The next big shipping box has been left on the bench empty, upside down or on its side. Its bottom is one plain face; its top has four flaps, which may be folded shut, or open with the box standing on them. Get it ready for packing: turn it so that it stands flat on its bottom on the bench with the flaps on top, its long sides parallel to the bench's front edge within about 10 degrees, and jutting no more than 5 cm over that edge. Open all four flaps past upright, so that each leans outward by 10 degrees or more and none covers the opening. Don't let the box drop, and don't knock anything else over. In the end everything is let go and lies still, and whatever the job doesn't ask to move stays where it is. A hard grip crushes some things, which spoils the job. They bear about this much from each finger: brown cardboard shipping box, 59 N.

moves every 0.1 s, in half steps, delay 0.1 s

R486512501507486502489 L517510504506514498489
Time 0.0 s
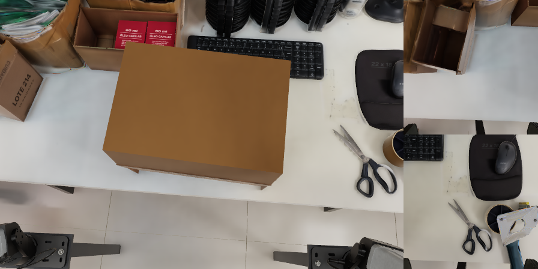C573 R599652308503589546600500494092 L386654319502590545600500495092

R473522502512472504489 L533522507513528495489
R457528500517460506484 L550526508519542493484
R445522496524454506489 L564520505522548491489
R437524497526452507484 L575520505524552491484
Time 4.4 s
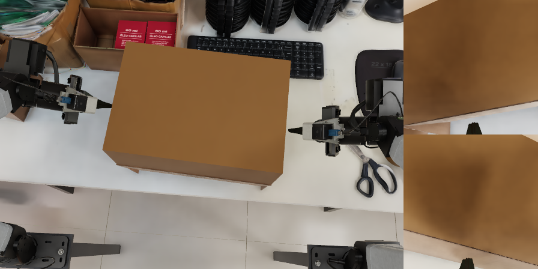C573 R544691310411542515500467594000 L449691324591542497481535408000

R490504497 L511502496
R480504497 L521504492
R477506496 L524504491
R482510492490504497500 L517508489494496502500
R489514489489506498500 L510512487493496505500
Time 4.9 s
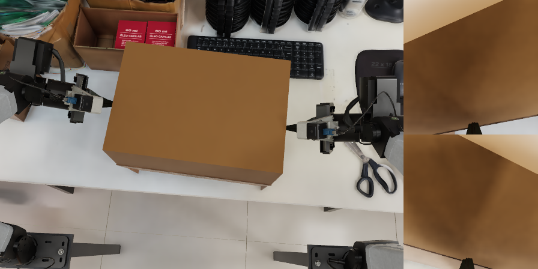C573 R540690311410541514498464593000 L454691324591541497480538410000

R492514490490506497500 L506512487493496505500
R493512488493504498500 L504508483494498502500
R491510482493502498500 L508506477496502500500
R486504475494496502500 L516500468494506496500
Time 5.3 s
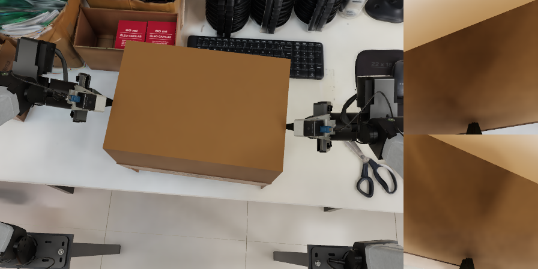C573 R540690312410541515500465594000 L454691325591542498481536409000

R478498472496492506500 L523492461495510493500
R472490466495488510500 L532486451493516488500
R463484461497484514500 L540480444494520483500
R463468461496486519500 L540464442492518479500
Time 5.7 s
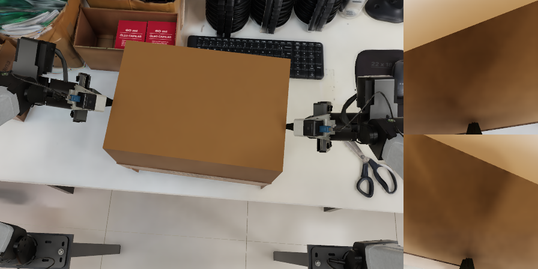C573 R540690312410541516500465594000 L454691325591542498481536409000

R464454458498490522500 L537448441492516475500
R464440456487496527500 L536432439481512473500
R463428454474500532500 L534418438468510472500
R462428452461502532500 L533414436456506470500
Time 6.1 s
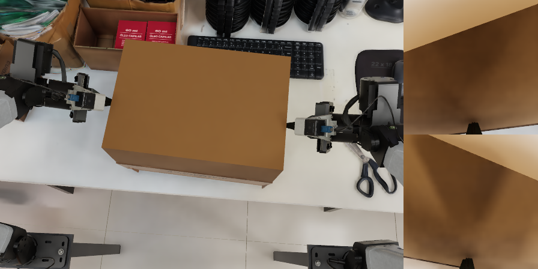C573 R540686312410538522508467594000 L454688325592540500486533406000

R462434451451502534500 L533414436447504469500
R461440449445500534500 L530418435444504470500
R458446448442500533500 L528420433440504472500
R458452448440498534500 L527428432440504472500
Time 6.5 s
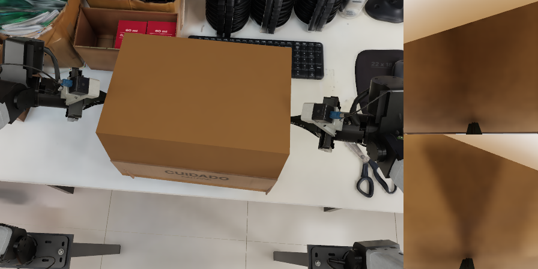C573 R539679312409533527524488596000 L453681324593536503499511401000

R458456448440496534500 L527432432440504474500
R458466448439496532500 L528442427437506475500
R458472446439494530500 L526448428437508477500
R455478445441492529500 L526456428440508478500
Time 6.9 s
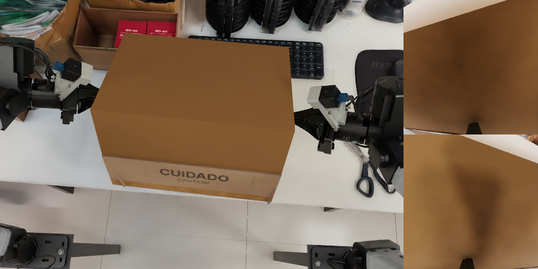C573 R538675311409530529534515593000 L452677323594532506511484402000

R456482446442490527500 L526458430440510478500
R456488446441488525500 L526464428441510480500
R458490446441488525500 L528468427443510479500
R458496446442488522500 L527474425443510481500
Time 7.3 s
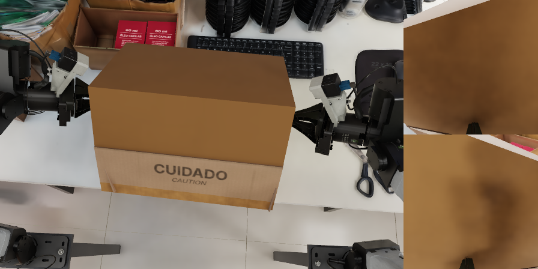C573 R537674311408529528538542582000 L451677321595532507521457412000

R458502446442488522500 L528476427443510481500
R456506446441488521500 L527480432444510483500
R456510446441488519500 L527484432444508483500
R456510448443490518500 L528484433445508485500
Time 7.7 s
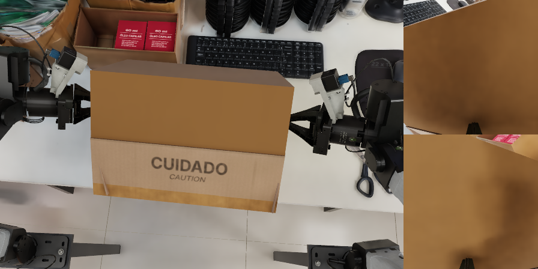C573 R536676310408530527540564565000 L450679319594533507528435429000

R456512448440490517500 L528482433446508487500
R458512448440490517500 L529478435446508487500
R459508449442492516500 L530476435447506486500
R459502449442492516500 L532472434447506486500
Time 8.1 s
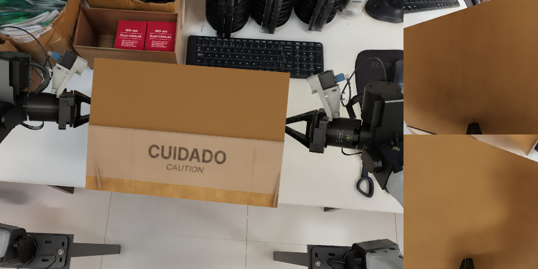C573 R535678309409533525541580543000 L449682318593536507535419453000

R461498449442494516500 L534470433447506486500
R462492452442496516500 L535466435447506486500
R461484455444496517500 L538464438447506486500
R462476457446498516500 L540462437447506486500
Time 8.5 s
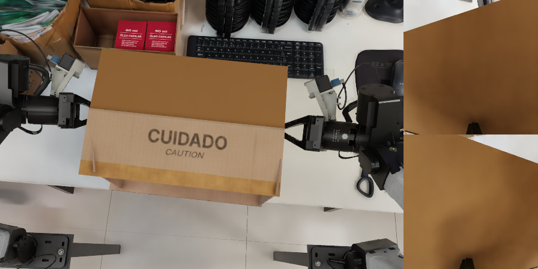C573 R535682306411539523542590513000 L449683316591540508541411480000

R461468461449498518500 L542458441447506486500
R461460466452498519500 L542452443449506483500
R461450470455500522500 L543446451452504482500
R459446473456500524500 L543442456454502481500
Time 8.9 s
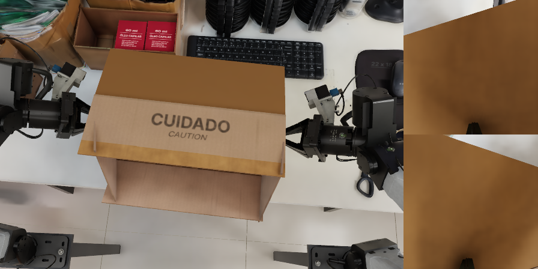C573 R535684305413545522542589482000 L448685314589545506544411510000

R459448471456500524500 L545440455452502482500
R459448471456500524500 L545440455452502482500
R459450471456500524500 L545440457452502482500
R458450474456500524500 L546442459453502479500
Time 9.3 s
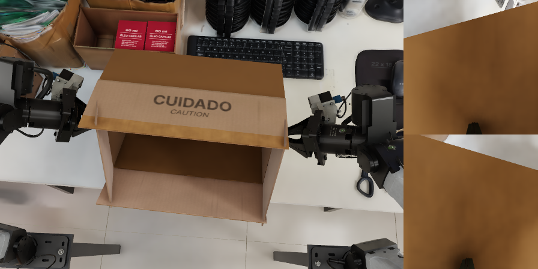C573 R535684305415548522535582455000 L448685314587549506543418538000

R458452474454500524500 L547444460453502479500
R456456474453500523500 L547450460452502480500
R456460474453500523500 L547454460450502481500
R456462474454500524500 L546460463450500483500
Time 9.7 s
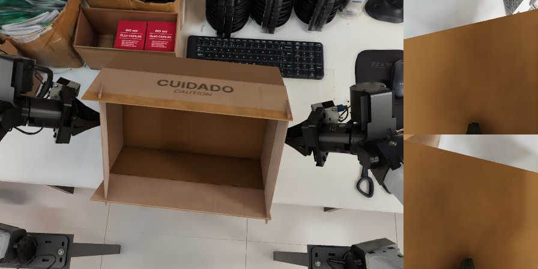C573 R535685305418553520527568432000 L448684314586551505538430561000

R456462474454500524500 L546464465449500483500
R454456475469492525500 L546462465463506482500
R454452475484486525500 L547460467479512478500
R454446475497482527500 L546456465489516476500
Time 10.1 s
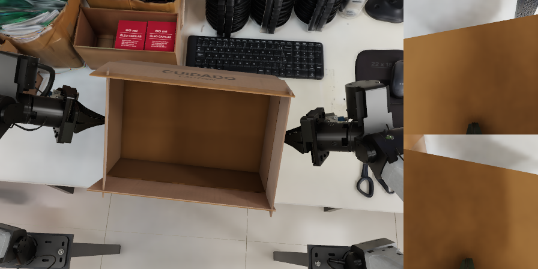C573 R536687305419556518519553417000 L448685314584554503533444576000

R453446473501478525500 L546456463493520477500
R452446471504476526500 L546456463497520475500
R452444471506476526500 L545456466499522475500
R452446471506476526500 L546456463497522475500
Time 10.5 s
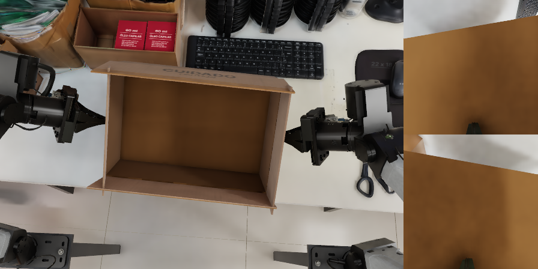C573 R536687305420557518517552416000 L448685314584554503532446578000

R452446471506476526500 L546456463499522475500
R453456473490482525500 L545466466483516479500
R451466474475488525500 L545478467469508482500
R452478476464494523500 L546490469458502486500
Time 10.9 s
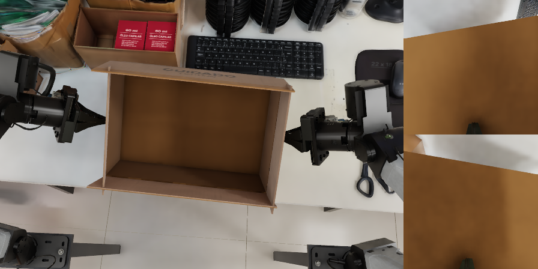C573 R536688305420558517515547413000 L448686314584555502531450581000

R453484479459498522500 L546498469453500488500
R454492486459502520500 L546508474451498491500
R454500492459502520500 L545516478451496491500
R455500500473496519500 L545514489466502490500
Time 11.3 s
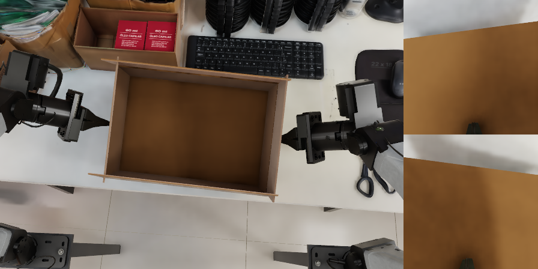C573 R536696305423563511506524403000 L448694314580560497524472593000

R458498508488490518500 L545508495480508488500
R459492516500484517500 L545502504493514488500
R463490521506484515500 L542498509499514487500
R466486522508482514500 L543494511503516486500
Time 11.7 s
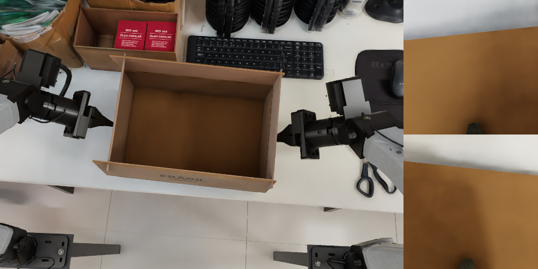C573 R536703308425566506504514401000 L448702317576565493522484596000

R467482521510482515500 L542492508504516483500
R469482519510484515500 L543486505506516483500
R469474510511486517500 L542478499505516481500
R469474508509486518500 L542476499505514481500
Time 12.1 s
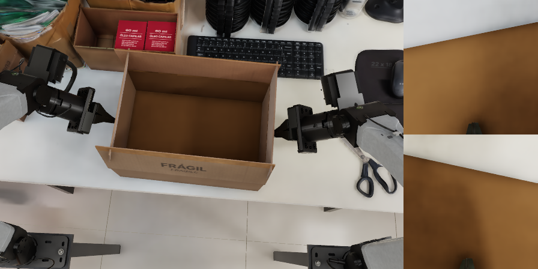C573 R536706311427568505506514401000 L448706320574567492524485596000

R469476510509486518500 L540478497505514481500
R470480512508486516500 L538482498504514481500
R471484509508486514500 L538486498502514484500
R471488509507488512500 L538490498502514484500
